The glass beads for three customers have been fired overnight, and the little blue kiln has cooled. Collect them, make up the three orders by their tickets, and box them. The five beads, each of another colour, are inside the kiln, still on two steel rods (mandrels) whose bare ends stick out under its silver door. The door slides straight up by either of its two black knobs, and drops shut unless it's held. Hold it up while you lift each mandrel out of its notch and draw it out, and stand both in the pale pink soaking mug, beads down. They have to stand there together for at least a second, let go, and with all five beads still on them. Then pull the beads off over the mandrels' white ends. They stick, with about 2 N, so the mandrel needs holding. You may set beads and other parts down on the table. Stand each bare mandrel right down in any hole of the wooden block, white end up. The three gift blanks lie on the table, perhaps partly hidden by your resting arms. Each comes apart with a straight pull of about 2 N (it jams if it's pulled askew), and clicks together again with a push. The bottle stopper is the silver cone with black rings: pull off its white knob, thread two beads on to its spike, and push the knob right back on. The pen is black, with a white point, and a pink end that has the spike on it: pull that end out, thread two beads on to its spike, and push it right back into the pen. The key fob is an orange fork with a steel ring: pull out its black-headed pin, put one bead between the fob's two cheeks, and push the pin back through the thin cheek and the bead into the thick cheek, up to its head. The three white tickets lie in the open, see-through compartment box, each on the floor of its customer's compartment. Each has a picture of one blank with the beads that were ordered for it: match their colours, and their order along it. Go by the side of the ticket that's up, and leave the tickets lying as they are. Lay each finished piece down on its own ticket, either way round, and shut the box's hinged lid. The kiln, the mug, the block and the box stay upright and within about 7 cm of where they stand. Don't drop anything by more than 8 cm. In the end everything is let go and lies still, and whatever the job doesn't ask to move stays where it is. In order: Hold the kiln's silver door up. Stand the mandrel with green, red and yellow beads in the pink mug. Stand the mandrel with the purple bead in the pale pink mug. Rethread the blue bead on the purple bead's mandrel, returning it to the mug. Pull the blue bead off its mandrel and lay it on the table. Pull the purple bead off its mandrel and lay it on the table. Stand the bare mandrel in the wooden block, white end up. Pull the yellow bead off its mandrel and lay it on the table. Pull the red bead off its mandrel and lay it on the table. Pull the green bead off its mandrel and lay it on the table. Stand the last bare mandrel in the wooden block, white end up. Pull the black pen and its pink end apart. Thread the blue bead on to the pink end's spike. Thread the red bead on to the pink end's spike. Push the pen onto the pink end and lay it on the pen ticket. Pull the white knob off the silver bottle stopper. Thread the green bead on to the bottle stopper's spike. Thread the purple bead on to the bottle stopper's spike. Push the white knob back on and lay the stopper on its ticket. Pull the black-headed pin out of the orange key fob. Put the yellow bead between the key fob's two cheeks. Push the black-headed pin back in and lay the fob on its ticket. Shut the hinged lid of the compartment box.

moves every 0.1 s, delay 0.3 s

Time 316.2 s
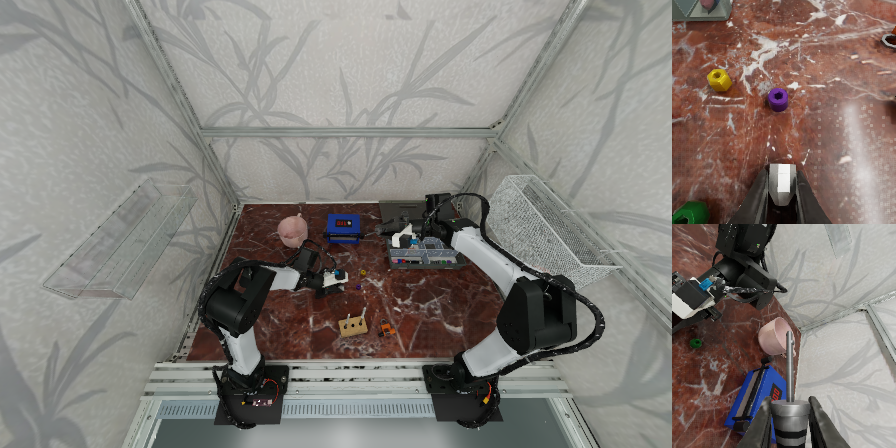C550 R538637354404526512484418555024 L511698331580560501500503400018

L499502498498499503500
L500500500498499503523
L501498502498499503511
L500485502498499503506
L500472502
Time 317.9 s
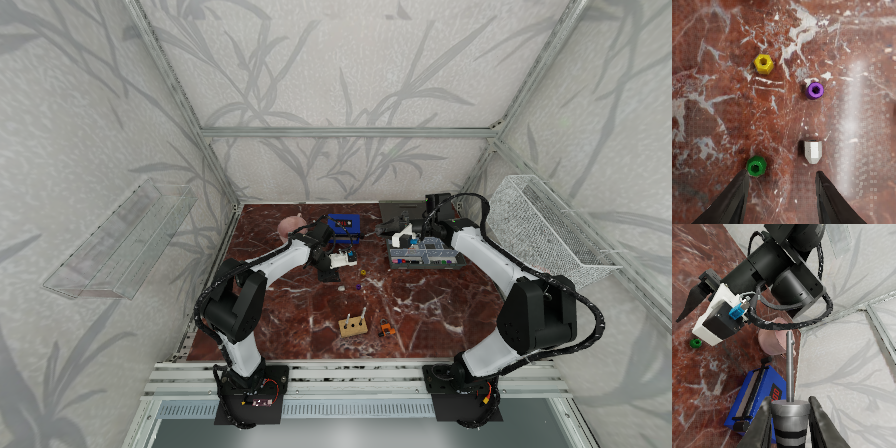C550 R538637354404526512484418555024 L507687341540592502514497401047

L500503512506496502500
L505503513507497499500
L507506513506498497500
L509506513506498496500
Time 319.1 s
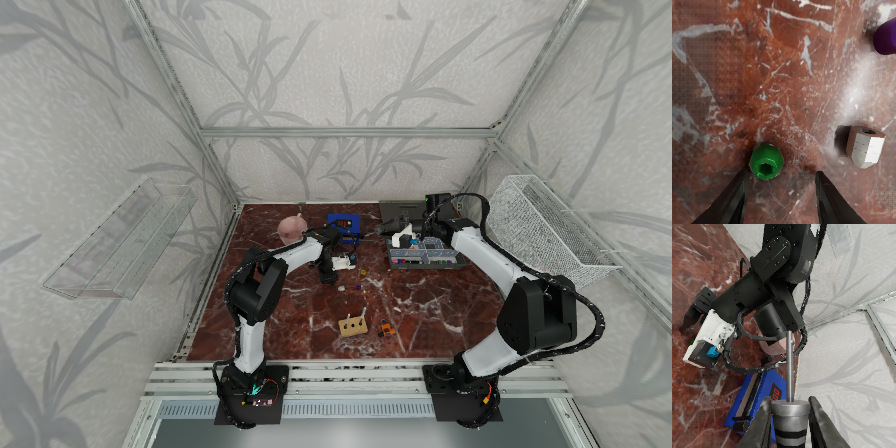C550 R538637354404526512484418555024 L501699343522598501521496402047

L508501511505499497500
L508501511505499497500
L508488510505498497500
L508475510505498497500
L508467510505499497500
L508460510505499497500
L510457513507499496500
L511456514507499495500
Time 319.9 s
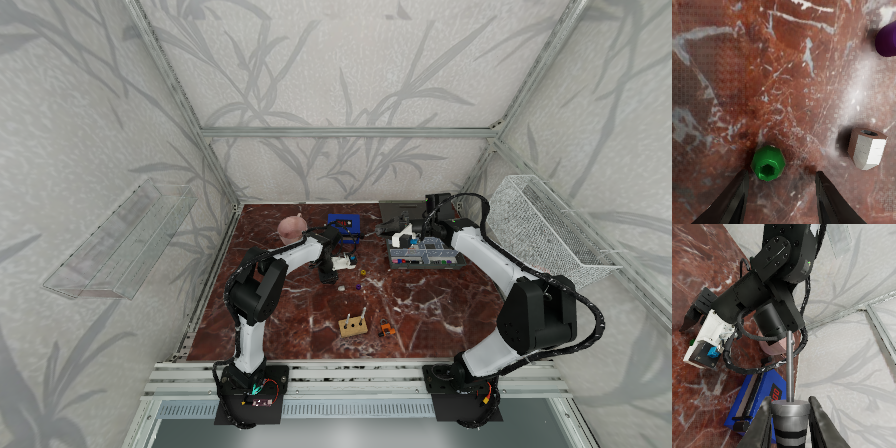C550 R538637354404526512484418555024 L501698342520598499521495402047

L511466513508499495500
L511474513508499495500
L511484513508498494500
L511491513508499494500
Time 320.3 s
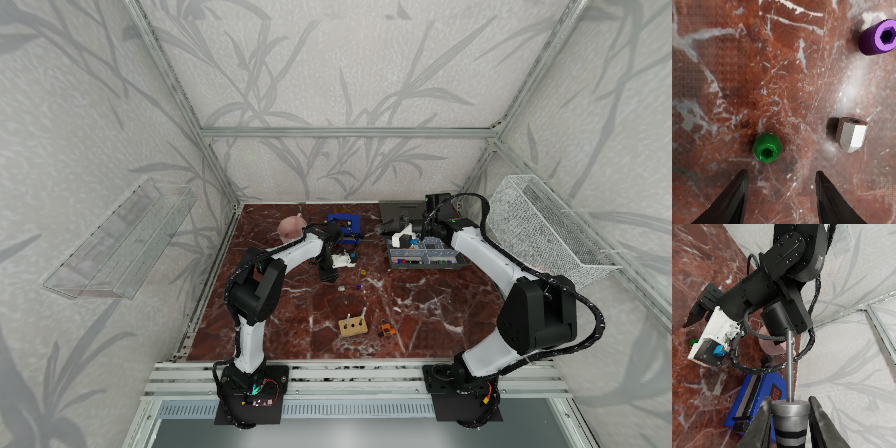C550 R538637354404526512484418555024 L501694343520598498521494403047

L511497513508499494500
L511499512508499495500
L512496513508499495500
L512496514508498495500
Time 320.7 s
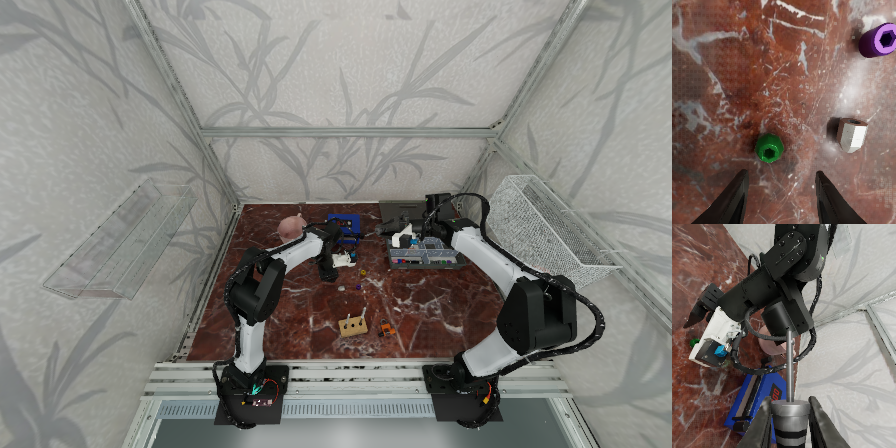C550 R538637354404526512484418555024 L501696343520598498521494402047

L512497514507499495500
L511498513507498495500
L511499513506499496500
L510498513506499496500
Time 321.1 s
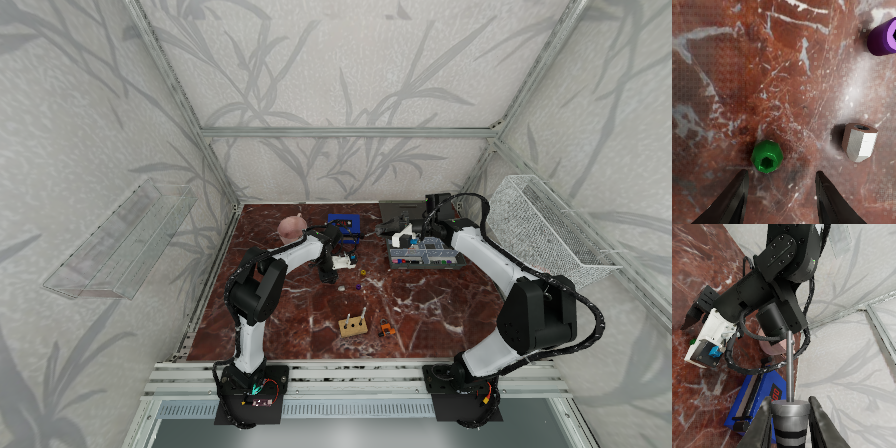C550 R538637354404526512484418555024 L501699343521598500521495402047

L510501513506499496500
L510501513506498496500
L510501513506498496500
L510501512506499496500
L510501511506499496500
L509501511506499496500
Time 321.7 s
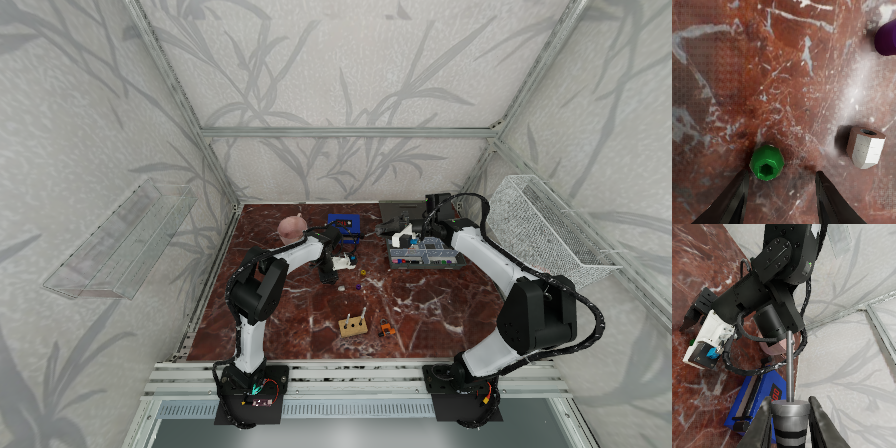C550 R538637354404526512484418555024 L502699343521598501521496402047

L509501511505499496500
L509501511505499496500
L509501511505499496500
L509501510505499496500
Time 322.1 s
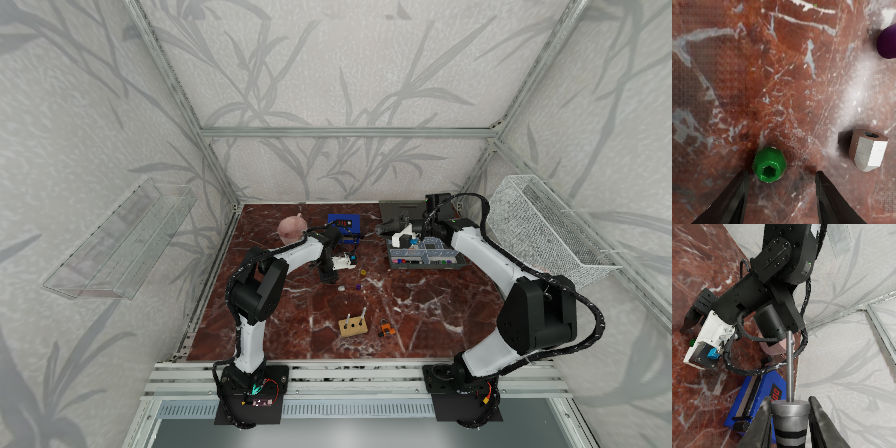C550 R538637354404526512484418555024 L502699343521598501521496402047

L509488510505498496500
L508475509505499497500
L508467510505499497500
L508460510505499496500
L510456513507499495500
L510456513507499495500
L510464512508498495500
L511472513509498494500
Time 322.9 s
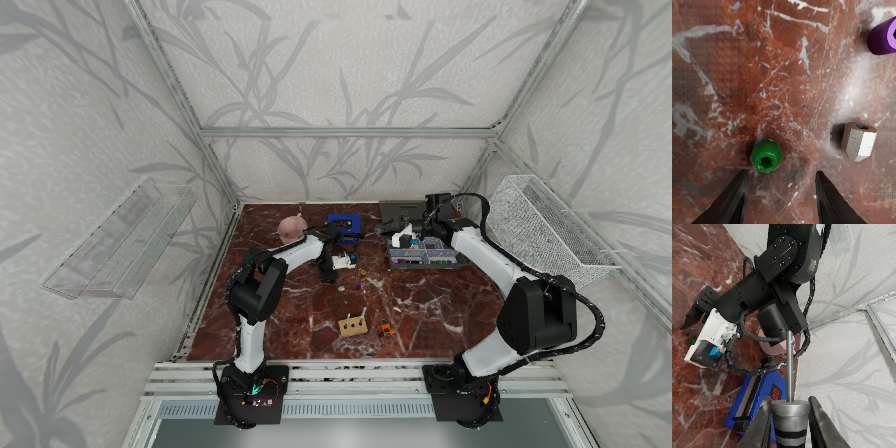C550 R538637354404526512484418555024 L501697343520598499521494403047

L511482513509499494500
L511489513509499494500
L511494513509499494500
L511497513509499494500
